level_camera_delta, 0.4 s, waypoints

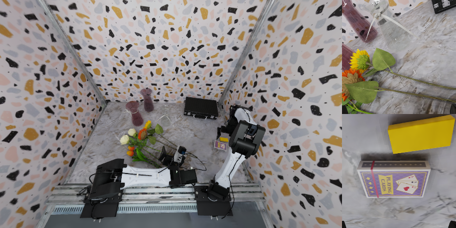R 400 707 366, -9 96 -28, 95 -1 -32, 98. L 17 647 260, -7 29 95, 91 42 -6, 98. Camera 793, 2 76 64, 100 -2 0

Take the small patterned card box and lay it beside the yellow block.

done
